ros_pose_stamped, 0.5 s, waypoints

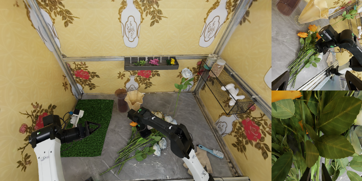R 288 -10 71, -11 -15 -98, -87 -46 17, 18. L 238 270 306, 49 -72 -49, -14 -62 77, 94. Camera -50 62 877, 70 -2 -72, -3 -100 0
right_pose: {position: {x: 0.2881, y: -0.0102, z: 0.0706}, orientation: {x: 0.855, y: -0.510, z: -0.008, w: 0.092}}
right_gripper: {position: 0.0178}
left_pose: {position: {x: 0.2378, y: 0.2696, z: 0.3059}, orientation: {x: 0.861, y: 0.048, z: 0.259, w: 0.435}}
left_gripper: {position: 0.0944}

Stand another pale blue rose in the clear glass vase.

right_pose: {position: {x: 0.2825, y: -0.0085, z: 0.0637}, orientation: {x: 0.852, y: -0.514, z: -0.015, w: 0.096}}
right_gripper: {position: 0.0170}
left_pose: {position: {x: 0.2377, y: 0.2695, z: 0.3058}, orientation: {x: 0.861, y: 0.048, z: 0.259, w: 0.435}}
